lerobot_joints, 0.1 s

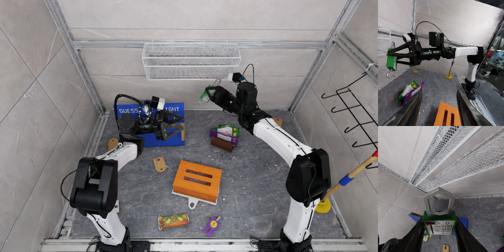R joints 22 110 96 4 -17 44, 538 -38 328, 77 62 -17, 33 -60 -73, 48. L joints -7 101 61 67 79 -40, 366 92 327, 4 -99 11, -97 -2 23, 60. Camera -121 65 891, 64 -1 -77, -1 -100 1
{"right_j1.pos": 22.2, "right_j2.pos": 110.3, "right_j3.pos": 96.1, "right_j4.pos": 4.0, "right_j5.pos": -16.9, "right_j6.pos": 44.0, "right_grip.pos": 52, "left_j1.pos": -7.3, "left_j2.pos": 100.8, "left_j3.pos": 60.7, "left_j4.pos": 66.8, "left_j5.pos": 78.5, "left_j6.pos": -39.7, "left_grip.pos": 65}

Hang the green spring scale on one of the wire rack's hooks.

{"right_j1.pos": 20.5, "right_j2.pos": 110.9, "right_j3.pos": 100.5, "right_j4.pos": -6.8, "right_j5.pos": -7.5, "right_j6.pos": 47.6, "right_grip.pos": 5, "left_j1.pos": -7.3, "left_j2.pos": 100.8, "left_j3.pos": 60.7, "left_j4.pos": 66.8, "left_j5.pos": 78.5, "left_j6.pos": -39.6, "left_grip.pos": 66}
